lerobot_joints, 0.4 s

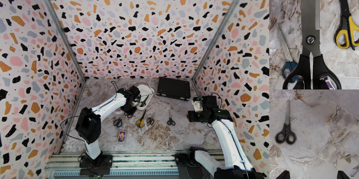R joints -7 57 57 -66 -3 -7, 217 -326 186, 42 -1 -91, -1 -100 0, 60. L joints -37 102 86 -68 -1 2, 283 95 133, 10 -5 -99, -63 -78 -3, 18. Camera -134 66 880, 65 -1 -76, -1 -100 0
{"right_j1.pos": -6.9, "right_j2.pos": 57.0, "right_j3.pos": 56.7, "right_j4.pos": -65.6, "right_j5.pos": -2.9, "right_j6.pos": -6.8, "right_grip.pos": 66, "left_j1.pos": -37.1, "left_j2.pos": 102.5, "left_j3.pos": 85.7, "left_j4.pos": -67.6, "left_j5.pos": -1.4, "left_j6.pos": 2.0, "left_grip.pos": 20}

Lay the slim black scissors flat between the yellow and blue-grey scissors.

{"right_j1.pos": -6.9, "right_j2.pos": 57.0, "right_j3.pos": 56.7, "right_j4.pos": -65.6, "right_j5.pos": -2.9, "right_j6.pos": -6.8, "right_grip.pos": 66, "left_j1.pos": -38.2, "left_j2.pos": 100.9, "left_j3.pos": 63.7, "left_j4.pos": -46.8, "left_j5.pos": 0.2, "left_j6.pos": 4.6, "left_grip.pos": 0}
